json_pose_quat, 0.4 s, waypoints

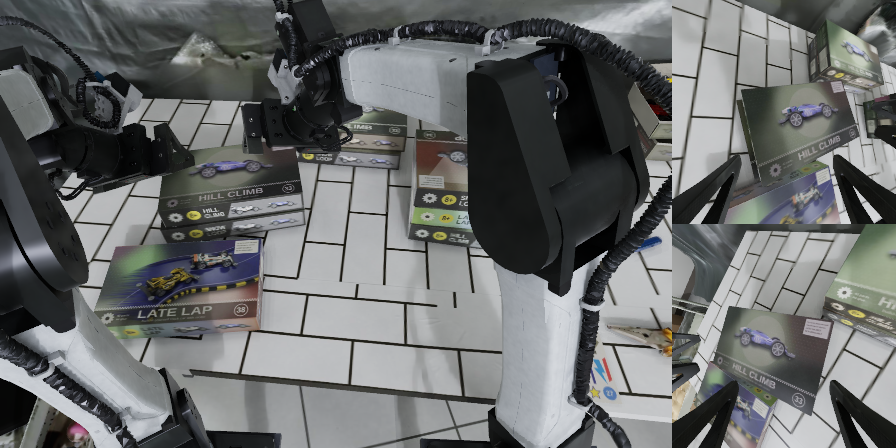R 410 121 143, 36 52 -78, 43 -83 -35, 94. L 365 289 137, 58 -34 -74, -6 -92 38, 94. Camera -90 7 558, 64 3 -77, 4 -100 -1
{"right": {"position": [0.410, 0.121, 0.143], "rotation": [0.234, -0.926, -0.173, -0.239], "gripper": 0.094}, "left": {"position": [0.365, 0.289, 0.137], "rotation": [0.193, 0.932, 0.029, 0.305], "gripper": 0.094}}

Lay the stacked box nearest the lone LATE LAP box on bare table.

{"right": {"position": [0.413, 0.108, 0.129], "rotation": [0.220, -0.935, -0.168, -0.224]}, "left": {"position": [0.370, 0.299, 0.130], "rotation": [0.168, 0.937, 0.040, 0.305]}}
